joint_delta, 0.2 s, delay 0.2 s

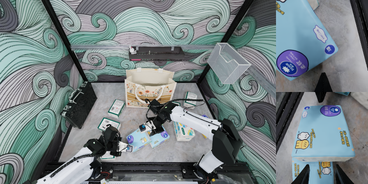R joints 43 100 74 -57 -27 -69, 197 -16 105, -21 41 -89, 91 41 -3, 47. L joints -34 48 18 -32 22 62, 124 139 44, 15 -57 -81, -95 13 -27, 0. Camera -58 59 802, 65 0 -76, 0 -100 0

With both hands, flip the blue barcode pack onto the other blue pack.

R510495482539477515499 L454562503595471509501
